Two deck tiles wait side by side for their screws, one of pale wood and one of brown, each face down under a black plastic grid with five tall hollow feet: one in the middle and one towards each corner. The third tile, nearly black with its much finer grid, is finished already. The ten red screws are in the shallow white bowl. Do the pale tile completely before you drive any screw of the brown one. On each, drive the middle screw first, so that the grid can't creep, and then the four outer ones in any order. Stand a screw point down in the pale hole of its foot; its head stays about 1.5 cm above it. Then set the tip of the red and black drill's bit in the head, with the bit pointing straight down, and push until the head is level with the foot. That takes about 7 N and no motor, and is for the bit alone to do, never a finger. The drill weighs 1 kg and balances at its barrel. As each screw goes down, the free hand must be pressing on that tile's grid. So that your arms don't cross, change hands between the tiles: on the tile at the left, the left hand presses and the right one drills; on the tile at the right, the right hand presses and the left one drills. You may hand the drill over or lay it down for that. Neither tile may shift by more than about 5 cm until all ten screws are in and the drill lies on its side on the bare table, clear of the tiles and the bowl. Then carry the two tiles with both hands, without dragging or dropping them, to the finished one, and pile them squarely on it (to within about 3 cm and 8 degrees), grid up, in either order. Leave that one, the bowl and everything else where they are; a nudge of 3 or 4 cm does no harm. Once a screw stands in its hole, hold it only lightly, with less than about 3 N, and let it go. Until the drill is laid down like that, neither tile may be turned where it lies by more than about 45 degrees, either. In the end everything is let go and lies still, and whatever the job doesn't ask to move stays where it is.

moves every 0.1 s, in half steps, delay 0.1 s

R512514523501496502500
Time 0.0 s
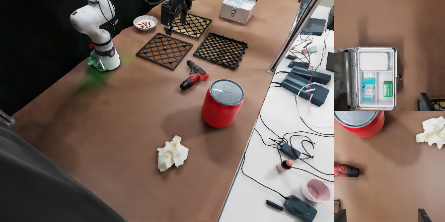C556 R508594405498600497442497419087e419548481 L662604628505600500446503416087e563551701

R522528545499492503500
R541552583500488504500
R545562598498486505500
R552570608499484507500
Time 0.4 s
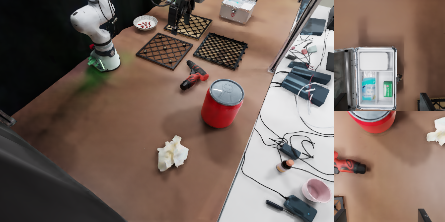C556 R515602420495600498449496414087e419548483 L662604628505600500446503416087e563551701

R554568603497484508500
R552566602499484507500
R554566603498484505500
R550568605498484505500
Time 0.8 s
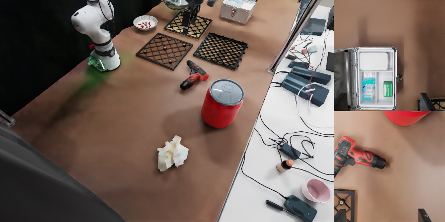C556 R526617442491599496461493408087e421548487 L662604628505600500446503416087e563551701

R547568606499484507500
R541566609499482507500
R539564608499482507500
R530564613496482506500
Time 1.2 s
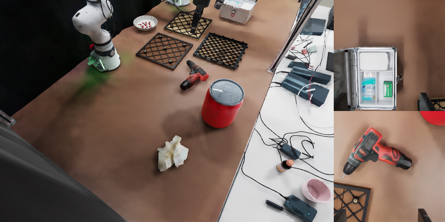C556 R535631466486599495474491404087e427550489 L662604628505600500446503416087e563551701

R525562616496482506500
R515560618496482506500 L482520488501506502500
R506556618497482508500 L462538479504512505500
R496552620497482508500 L432570460506520508500
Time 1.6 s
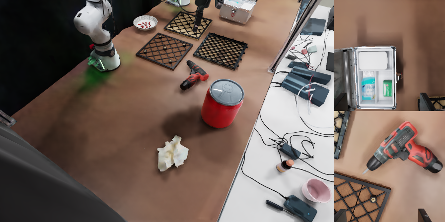C556 R538643491482598490488488401087e433552492 L658608626503600502442503418087e562551700

R491552622497482508500 L415584452508524508500
R479550621496480506500 L406594450509526509500
R472546620496480506500 L407592453509526509500
R460540618496482506500 L409586462509526509500
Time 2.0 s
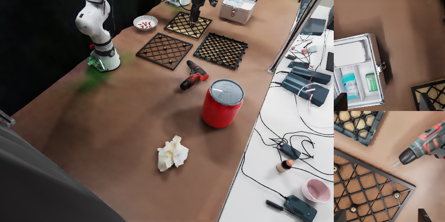C556 R534654517478596486504486401087e438554496 L639626616496600508428503431087e559550698

R452536619496482506500 L405586463508526508500
R443534615496482506500 L395584465510528507500
R439532614496482506500 L395580470510528509500
R433528610495482504500 L392576478512528508500
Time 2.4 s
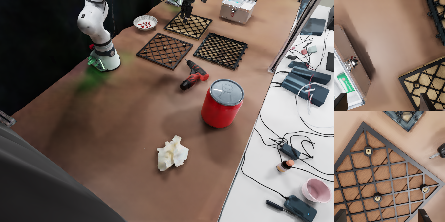C556 R522661543475595480518484403087e439555502 L617644609492598516415502448087e557550696

R429526608493482505500 L393576481512528508500
R422520605493482505500 L387572486511528506500
R420518605496484506500 L384568490510528507500
R418518602496484506500 L384562499511528506500
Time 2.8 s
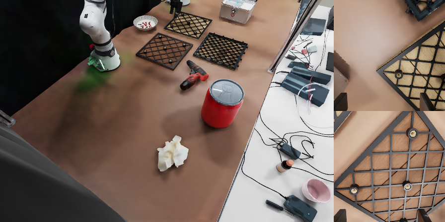C556 R506665566475593474532482407087e440557509 L593659606490596527406500467087e555551692

R416518603496484506500 L381562502511526506500
R417518604495484504500 L379556508513526505500
R419516604495484504500 L377552513512526503500
R421516598493484505500 L381546518512526503500
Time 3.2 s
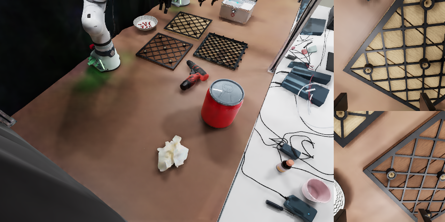C556 R487669587475591468544482412087e443561517 L567671608492592538401497486087e552552688

R426516596493486505500 L384542519511524504500
R450510570495490504500 L419532514508516503500
R469506544499494503500 L449520507504510500500
R492500512 L485506500
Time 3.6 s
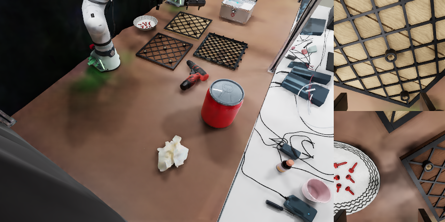C556 R475672603475590464552481417087e446566525 L548677611496590544400496499087e550553685

hold
hold
hold
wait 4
R506496524501514497460
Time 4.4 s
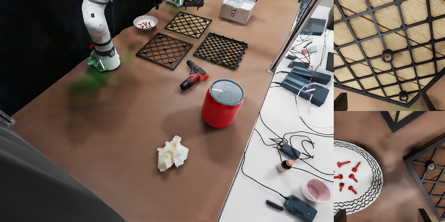C556 R475672603475590464552481417087e447567527 L548678611496590544400496500087e550553684

R510494548502528495460
R519492588504546494460
R524494610505560491460
R528490619507564486460
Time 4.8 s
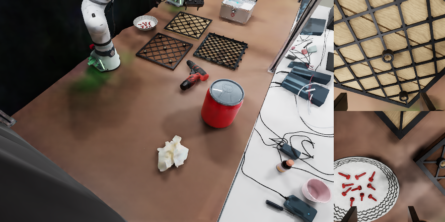C556 R478671619470592476521482404055e448571531 L548678611496590544400496500087e550553684

R526490613506562484466
R502504574502560475475
R481522537498558470485
R457542491495554463494
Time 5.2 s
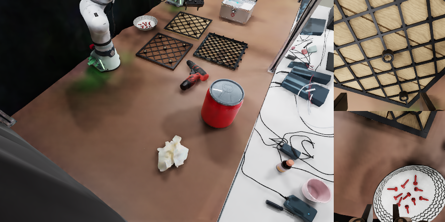C556 R480672635478597489474484405021e446573536 L548678611496590544400496500087e550553684

R445546470494554461500
R438556453491554460500
R437562451489554461500
R448578455488548462500
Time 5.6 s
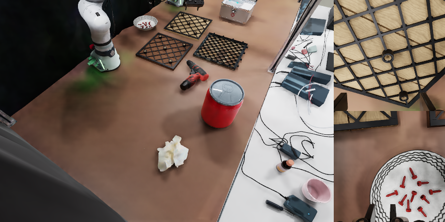C556 R467682627501599487435490425021e435563534 L548678611496590544400496500087e550553684

R459588461488544464500
R484576479492528477500
R502554495495512489500
R514518502498504496500
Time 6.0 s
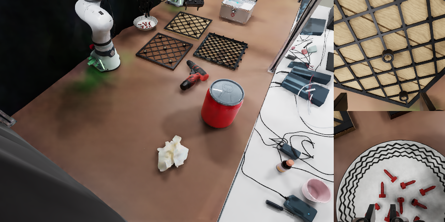C556 R461697622513597479420498441021e430564538 L548678611496590544400496500087e550553684

R507506501
R496498502
hold
R504498498
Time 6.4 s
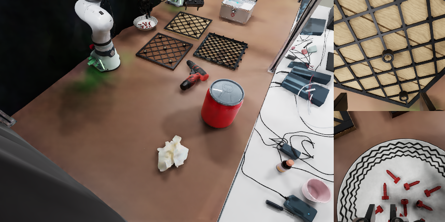C556 R462698622514597479419499441021e431565539 L548678611496590544400496500087e550553684

R504498498
hold
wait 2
R503510497
R505520491500498500500
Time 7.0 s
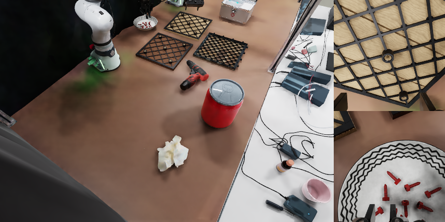C556 R462698621515597478419499441021e431565539 L548678611496590544400496500087e550553684

R508538488500494500500
R510550487503492501500
R509550490
R508544492
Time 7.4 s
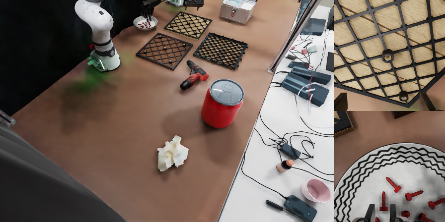C556 R464707618515597479422499438021e433567541 L548678611496590544400496500087e550553684

R505528498
R503520501
R503508501
R501504502
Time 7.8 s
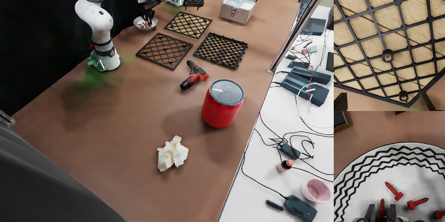C556 R465711617515597479422499438021e434569542 L548678611496590544400496500087e550553684

R499502503500500500478
R499502503500500500478
R501502502500500500482
R501502502500500500488
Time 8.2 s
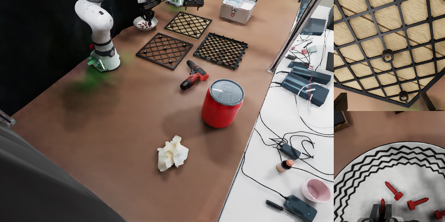C556 R464711617515597479422499438011e434569542 L548678611496590544400496500087e550553684

R501502502500500500488
R501502502500500500488
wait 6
R499472498
R498444496501498502490
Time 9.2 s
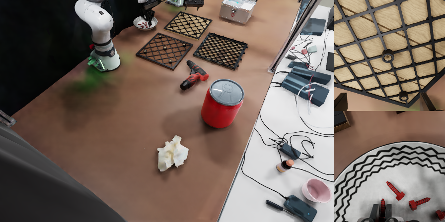C556 R465710618515597480422499438011e433566539 L548678611496590544400496500087e549553685

R498408461508496508490 L477504502490510502460
R498394426515494513490 L454506500480520504460
R502428390521492519490 L416510507463532505460
R498464383525490522490 L395510509456540509460
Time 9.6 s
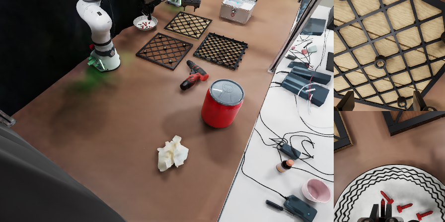C556 R466692606509599488425499434011e426556526 L539679610499595532401494515063e543550691

R496490397529490526490 L380514511452544510460
R501488414529492526490 L382516510455544511465
R507482427531494530490 L382516504459546516475
R510484432532494532490 L376516507464548518485
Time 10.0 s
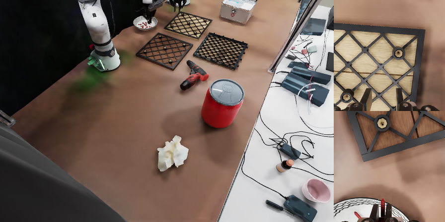C556 R467690587490599508429498430011e418549512 L514681611497600501413497549021e529546706

R527488438538492536490 L373514506469550520500
R543488444542492541490 L375512505472550521500
R564492457547494547490 L375514505478550520500
R576498464549492551490 L377514504482550519500
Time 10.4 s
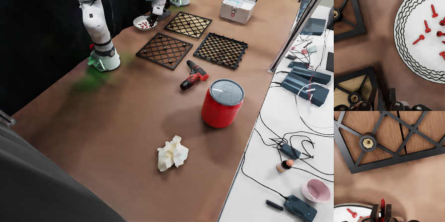C556 R474689575462587533432498426011e426552507 L487684613480597486438499578017e527547708

R576518473549492551490 L374516503488550518500
R566534477545492548490 L374514503490550517500
R539542494530494533490 L391538500493546514500
R518540501516496517490 L409560497494540511500
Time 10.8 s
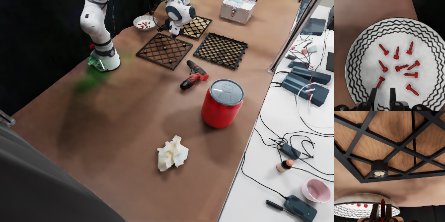C556 R487696569436556553436499424011e452564503 L461688614465593490471499596017e528550694

R499512507 L452566495496524506500
R498494505 L483550490498510501500
R503492501 L505518496
R502494499
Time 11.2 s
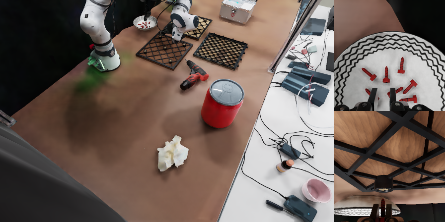C556 R487698569435554553437499423011e459571502 L454699614462592494482499598017e530556679

R500496500
R500496500 L506500499
R500496500 L506500499
L504500500
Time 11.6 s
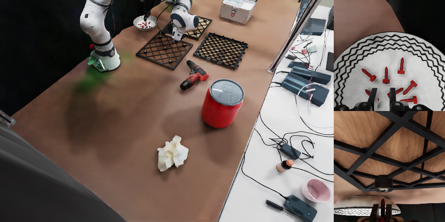C556 R487698569435554553437500423011e459570502 L454698614462592493482500598017e529556679

hold
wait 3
L493510499
L487518499
L475536498
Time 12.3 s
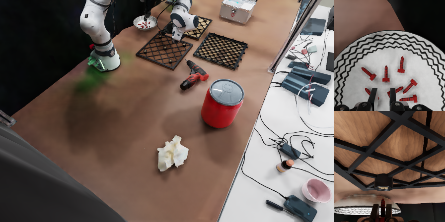C556 R487698569435554553437500423011e459570502 L454700614462592493482500598017e528557677

L471546493498502501500
R500506500 L473548492
R501512497 L477542493
R501520497 L487526495
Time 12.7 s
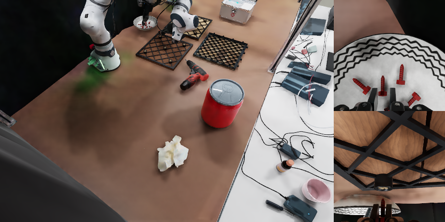C556 R487699569435554553437500423011e459571502 L449709614462592493483500599017e526562670

R502524499 L489516496
R502518499 L497506497
R504512500 L497502497
R502506499 L497500497501500502482
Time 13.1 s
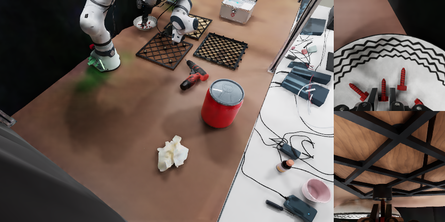C556 R487702569435554554436500423011e461572502 L448710613462592493483501599017e524564667

R502504499 L497502499501500502482
R502504499 L499502498501500502486
L499502498500500500488
L499502498500500500488
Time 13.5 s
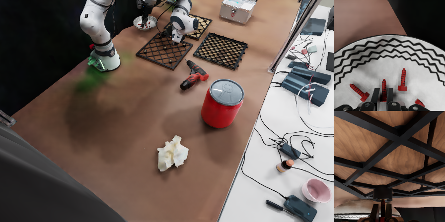C556 R487702569435554554436500423011e461572502 L448710613461592493483500599011e525565667

L498502501500500500488
hold
hold
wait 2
R500500500500500500514
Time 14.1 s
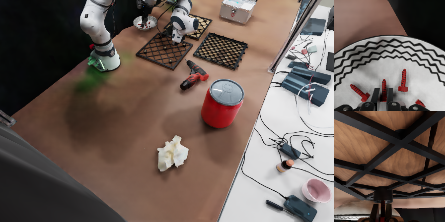C556 R487702569435554553437500423011e461573502 L448710613461592493483500599011e525565667

R500500500500500500511
R500500500500500500510 L501474502502500495490
L503444501502500490490
R498470501492498492500 L538410516504500474490
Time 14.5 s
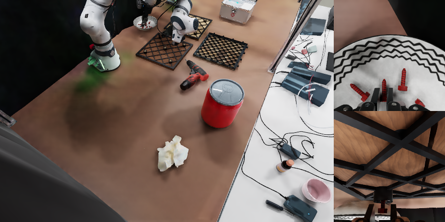C556 R487702569435554553437500423021e458570502 L448706613464593494483500599011e524561674

R498442501486496484500 L573402536507500462490
R486422517472492462500 L617440553507500451490
R472428530463488446500 L627472555506502449490
R457464545458484440500 L634498557506500449490
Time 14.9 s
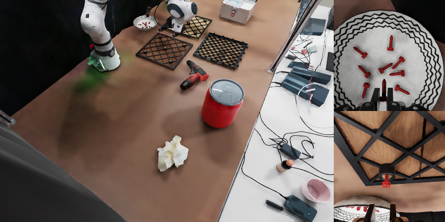C556 R486689572448576539442501419021e444559506 L468693622494600499485500599011e525550695

R456488548461484441500 L629490555505500452490
R460510548463484442500 L630480556505500452490
R459510551465484441500 L632484557505500452490
R450500561466482438500 L632486556507502451490
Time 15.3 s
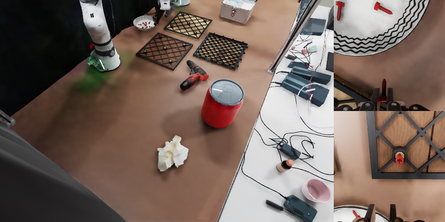C556 R477688584482598510454501411021e422550511 L495692634529596504485500599011e528547703

R453500558470482441500 L630486556507502451490
R474502535481488462500 L574488533502500471490
R471504548486486464500 L574490533500500471490
R482502539491488475500 L548492520501500482490
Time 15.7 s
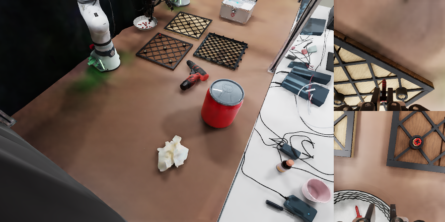C556 R470687594513599495465500406021e416549516 L514690643552585507487500599011e529546707

R446502572487482460500 L584490537504500470490
R451522572488474462500 L591508538504502463490
R448548591490472458500 L617528551504502450490
R473566549496484482500 L555552526502502471490
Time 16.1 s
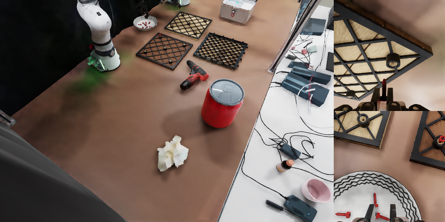C556 R457692609540591492482499402021e419552523 L533692652573568509488500599011e528548703

R511552515499494494500 L517546503502498486490
R517520495 L495518489
R497506499 L503500497
R492498501 L503494501
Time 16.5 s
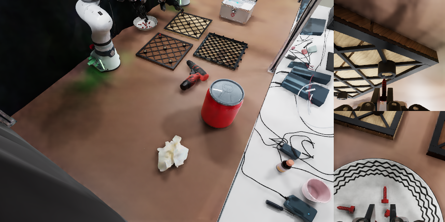C556 R458699611543590493485500401021e424557530 L535698652577563510487499599011e524551691

L503494501
L503496501
L502496499
hold
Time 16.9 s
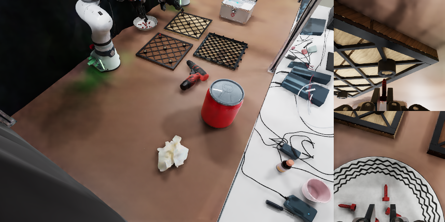C556 R458698611543590493485500401021e424557531 L536698652577563510487500599011e525551692

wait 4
R506510499
R512518497
R523536497
R528546499
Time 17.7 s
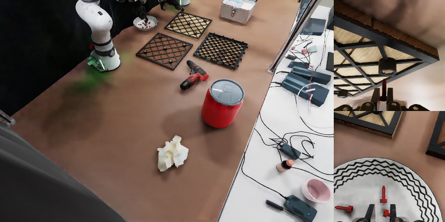C556 R460701610543590492485499401021e426558532 L536698652577563510487500599011e525551692

R527546501 L500504504
R523540503 L500508509
R514526502 L499516507
R510518502 L497520503
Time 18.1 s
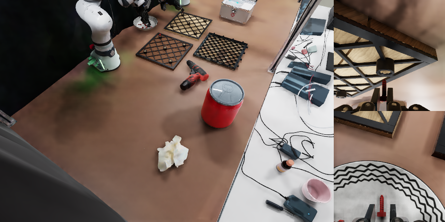C556 R465709609542590493485499401021e431562535 L536699653577563510487500599011e524551691

R503508503 L499516498
R502504504 L498512496
R502504504500498500478 L500506496
R502504504500498500478 L499504498
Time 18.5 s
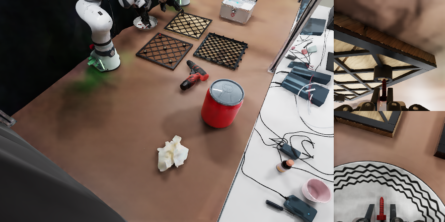C556 R465710610543590493485499401017e431563535 L536701654577563510487500599011e524552689

R503504503500500500482
R503502501500500500488
R501502502499500498488
R500502500499500498488
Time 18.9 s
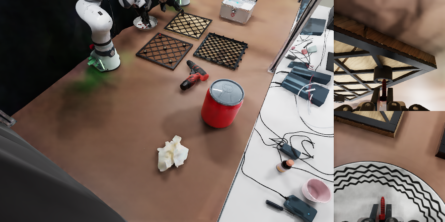C556 R465710610543590493485499401011e431563536 L536701653577563510487500599011e524552689

hold
hold
hold
hold
L500500500500502500514
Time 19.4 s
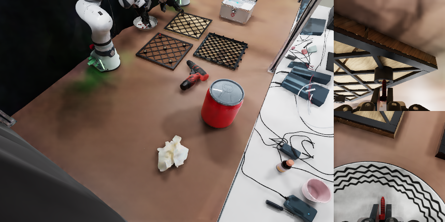C556 R465710610543590493485499401011e431563536 L536701653577563510487500599011e524552689

L500500500500502500510
R501474497501502502490 L500500500500500500510
R501446497
R516412462501510508490 L497472499500496504500
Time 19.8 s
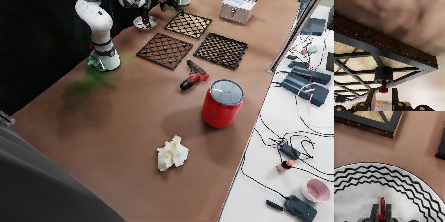C556 R466706610542590493484500401011e429560532 L536701653577563510487500599021e525551692

R526400425504516514490 L495444498498494510500
R543430389504518520490 L466420467491484524500
R548460381505516522490 L436420445487474534500
R544484376507516525490 L408452420485470540500
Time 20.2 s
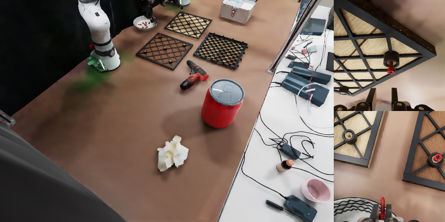C556 R474692591530595490471500404011e420551517 L528688647565575513476504597021e528547702

R550480380509518526490 L406478415486470539500
R557478381512518532490 L400498413484472538500
R561482390515516539490 L401498410484470538500
R587488414522516545490 L398494412482470539500
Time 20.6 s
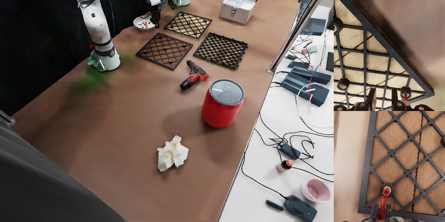C556 R487689566508600496458499409011e418548508 L508685628538592513454507589021e529547701

R607492431525516548490 L397496414482470539500
R616498451532516553490 L392498423480470539500
R618500455537516558490 L383502433478470540500
R616494455540514557490 L373508469473470538500
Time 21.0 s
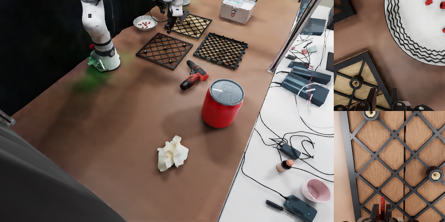C556 R510689551472594518446501416011e437556504 L485684611508600504434503575021e528549696

R609494460538514556490 L368514497471468534500
R564496483523508533490 L419510514482482519500
R555512487523506533490 L441534515483484516500
R555518491528508538490 L440556509479478518500
